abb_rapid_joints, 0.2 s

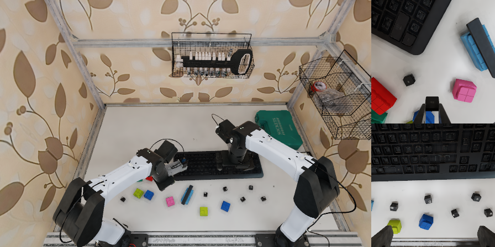R joints 34 100 83 -74 0 35, 260 -131 133, -1 0 -100, 0 -100 0, 94. L joints -35 83 54 -51 3 23, 220 143 85, 10 -14 -98, -85 -53 -1, 14. Camera -123 52 905, 63 1 -78, 0 -100 -1
T_ROB_R: MoveAbsJ [34.2,99.7,83.0,-73.9,0.4,34.5], vmax, fine, tool0;
T_ROB_R: g_MoveTo 94.2;
T_ROB_L: MoveAbsJ [-34.6,83.3,54.1,-50.9,2.9,23.2], vmax, fine, tool0;
T_ROB_L: g_MoveTo 14.1;

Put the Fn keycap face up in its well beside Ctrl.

T_ROB_L: MoveAbsJ [-30.0,74.6,44.2,-38.8,11.7,27.7], vmax, fine, tool0;
T_ROB_L: g_MoveTo 0.0;
